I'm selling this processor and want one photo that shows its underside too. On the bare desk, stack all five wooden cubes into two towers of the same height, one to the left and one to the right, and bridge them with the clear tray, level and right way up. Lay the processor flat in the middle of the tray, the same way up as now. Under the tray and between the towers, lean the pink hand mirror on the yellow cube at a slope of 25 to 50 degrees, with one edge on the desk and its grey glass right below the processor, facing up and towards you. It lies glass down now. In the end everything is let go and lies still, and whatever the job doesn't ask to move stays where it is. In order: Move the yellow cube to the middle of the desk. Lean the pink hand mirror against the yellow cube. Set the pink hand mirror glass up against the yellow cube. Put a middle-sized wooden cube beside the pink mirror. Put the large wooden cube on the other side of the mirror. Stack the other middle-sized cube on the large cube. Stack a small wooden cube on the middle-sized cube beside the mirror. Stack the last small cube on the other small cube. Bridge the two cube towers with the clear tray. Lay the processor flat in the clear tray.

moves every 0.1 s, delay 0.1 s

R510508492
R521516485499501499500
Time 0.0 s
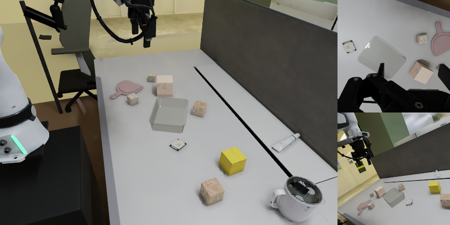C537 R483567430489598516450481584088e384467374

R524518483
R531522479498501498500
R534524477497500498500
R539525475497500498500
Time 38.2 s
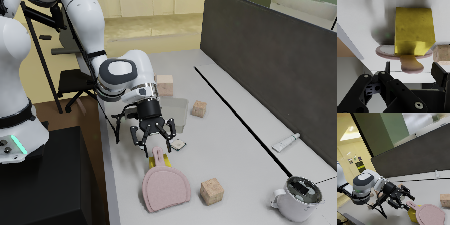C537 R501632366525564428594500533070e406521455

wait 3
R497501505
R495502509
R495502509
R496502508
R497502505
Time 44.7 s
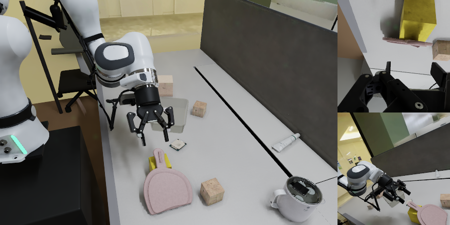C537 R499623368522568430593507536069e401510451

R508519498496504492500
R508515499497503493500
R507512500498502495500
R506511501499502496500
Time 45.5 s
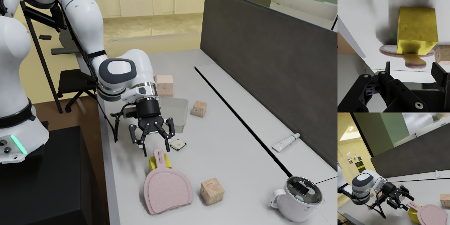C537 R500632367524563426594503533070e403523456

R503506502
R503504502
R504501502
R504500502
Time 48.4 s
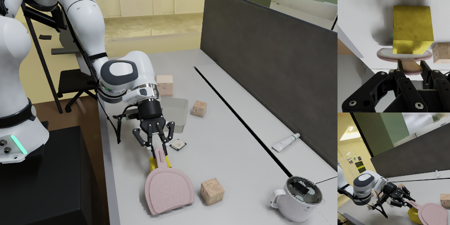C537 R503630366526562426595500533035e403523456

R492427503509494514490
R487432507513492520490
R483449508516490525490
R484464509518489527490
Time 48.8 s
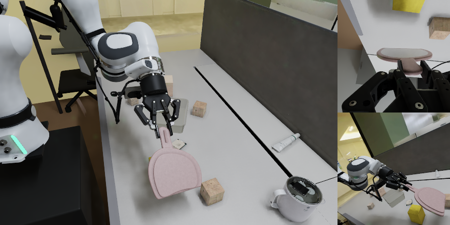C537 R505607364524565428592508538035e398508449

R486477509519489527490
R489484510519488527490
R494488512518487526490
R498489513518487526490
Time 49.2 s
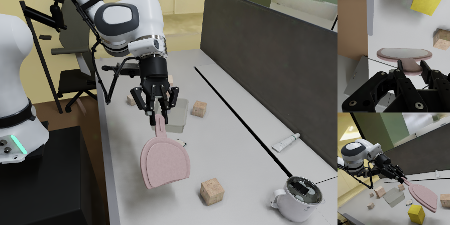C537 R502597363512578438583526549035e397489435

R500491513518487525490
R502492513517487525490
R503493511517487524490e524474447
R504494509517487524490
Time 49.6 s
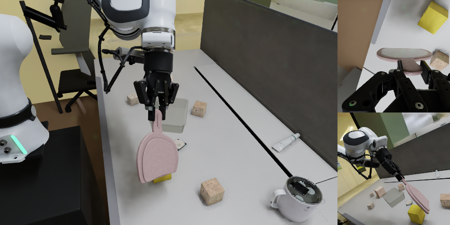C537 R500594365497586449569539561035e401479421

R505495509517487524490
R506497510517487524490
R507497510517487523490
R507497510516487522490
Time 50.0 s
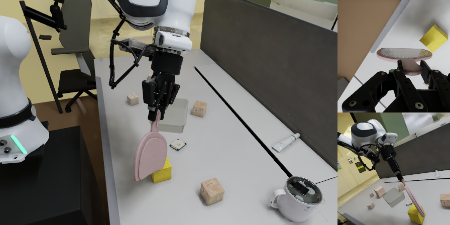C537 R499594365479589460550545574035e410475410

R506497509515486522490
R505499510515487523490
R504503511515487523490
R504506509513487524490
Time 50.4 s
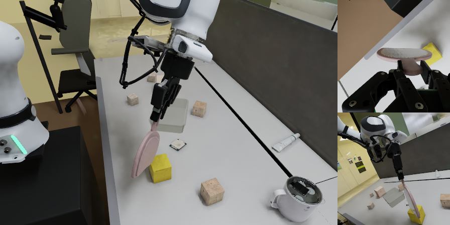C537 R500594366463588469530543585035e420476404

R504511507512487524490
R505514506511487525490
R505518506511487525490
R506520505512487525490
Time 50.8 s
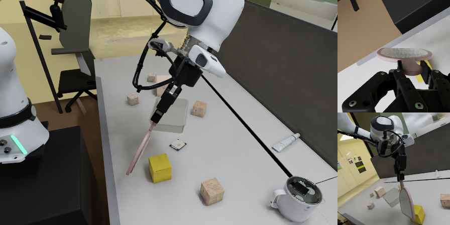C537 R499595366447581474510536593035e431483407

R507523506512487525490
R507525506513487524490
R507528506513487524490
R507531507513488524490
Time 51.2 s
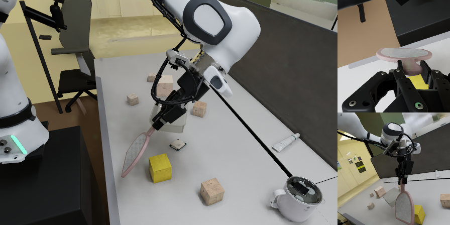C537 R499601366432569474490526596035e444494410

R507538507513488525490
R507543507514488525490
R507548507512490521490
R507547506509493516490
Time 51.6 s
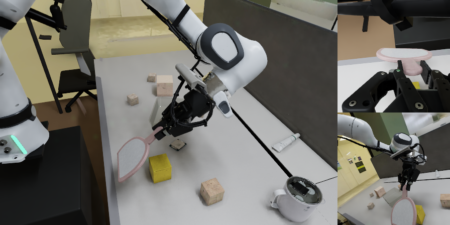C537 R499610366421554472474511596035e455508410

R506541507507495511490
R505534508506497508490
R505525509505498506490
R504519509504499504490
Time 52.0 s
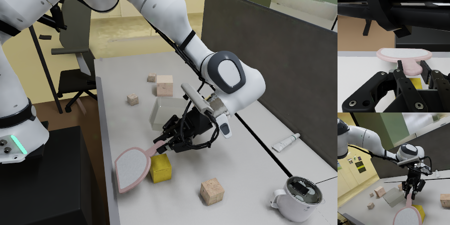C537 R499622365417546469467503594035e461521409

R503517509503500503490e508516494
R502515509503501502490e506513494
R501514509503501502490
R501513507
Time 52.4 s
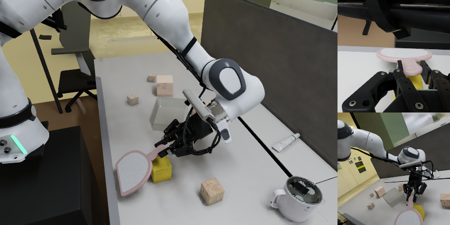C537 R500626366416545469466501594035e463525408

R501513507
R500514508
R500512508
R500509508
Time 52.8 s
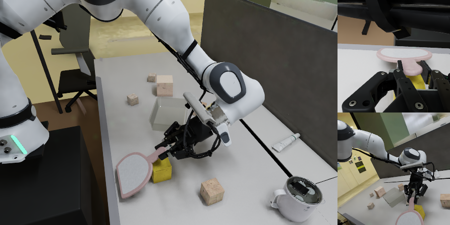C537 R500628366416545469466500594035e464526407

R500507508
R500506508
R500506508
R500506508
R500505507
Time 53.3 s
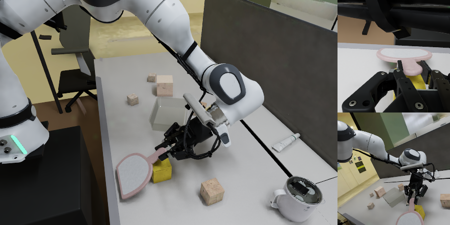C537 R500629366416545469465500594035e464527407

R500504505
R500502503
hold
hold
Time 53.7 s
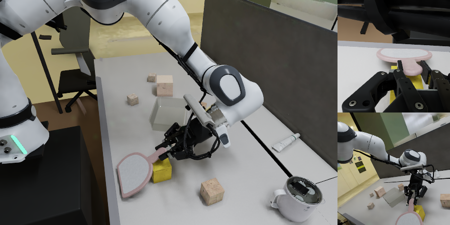C537 R500630368416545470466499594035e465529407

hold
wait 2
R500503501
R501508501
R501507501
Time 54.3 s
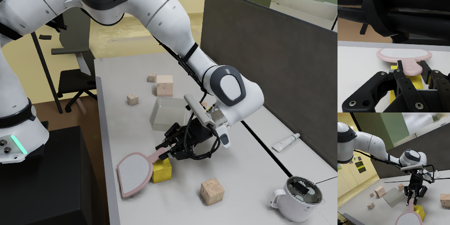C537 R500631368415544471467499594035e465529407

R501506500
R501504499
R501502499
hold
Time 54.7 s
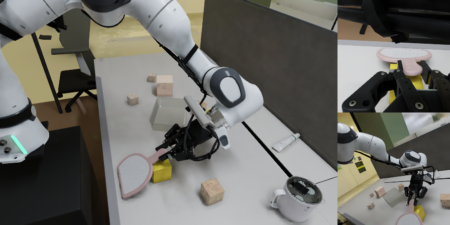C537 R500632368415544471467499594035e465530407

hold
R501501500500500500535
R500501500500500500535
R500501500500500500535
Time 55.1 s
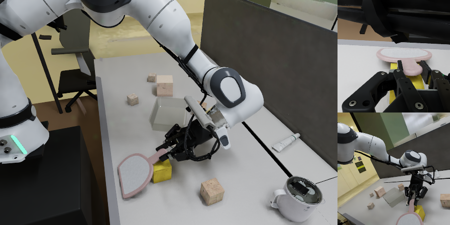C537 R501632368415544471467499594038e465530407

R500501500500500500528
R500501500500500500518
R500500500500500500509
hold
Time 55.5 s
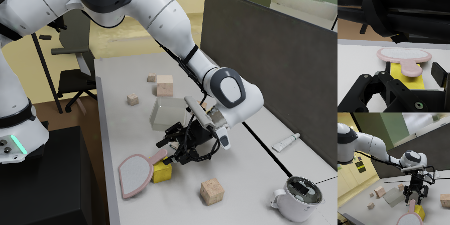C537 R501632368415544471467499594070e465530407

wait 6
R500485500
R500469501
R508458516500504493500
R515451531499507487500
R518459543499509483518
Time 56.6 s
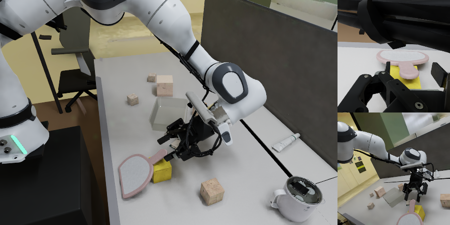C537 R503627370416546472469500595070e464527407

R516470549499510482518
R510483543499509484516
R510495540499508484506
R511502538499509483500
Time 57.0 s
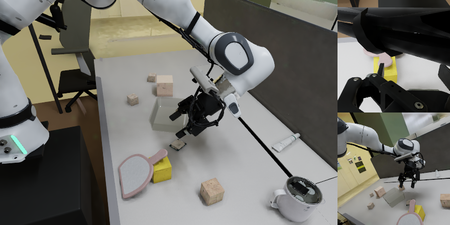C537 R510618384423560480478505598088e460518409

R510503534499508484500
R511503535499509484500
R512503537499509483500
R512503535499509483500
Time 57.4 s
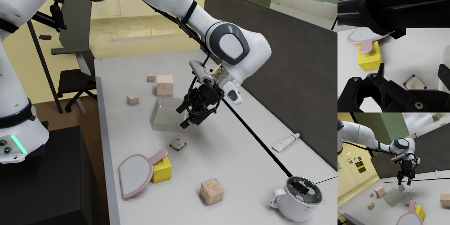C537 R515620397431571486488508599087e457514412

R512504536499509483500
R512505537499509482500e479475510
R511506535499509483500e480476509
R510507536500509483500
